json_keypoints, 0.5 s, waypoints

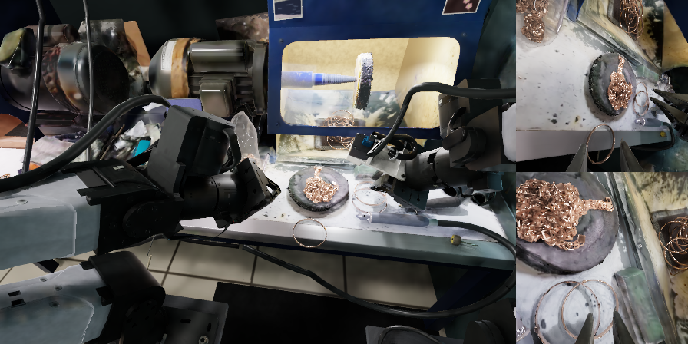R 299 -131 40, 47 45 -76, 88 -28 38, 14. L 213 62 85, 62 -46 -64, 14 -74 66, 26. Camera -77 -1 430, 69 18 -70, 17 -98 -9
{"right": {"points": [242.0, -184.0, 130.8, 283.6, -125.7, 33.0, 313.8, -135.4, 46.1]}, "left": {"points": [138.7, 117.0, 161.3, 215.8, 44.7, 100.0, 209.6, 78.5, 69.5]}}

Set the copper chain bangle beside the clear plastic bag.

{"right": {"points": [248.8, -185.8, 105.2, 289.4, -127.8, 6.8, 320.4, -137.7, 20.0]}, "left": {"points": [138.6, 117.1, 161.1, 215.7, 45.2, 99.7, 209.6, 78.1, 69.8]}}
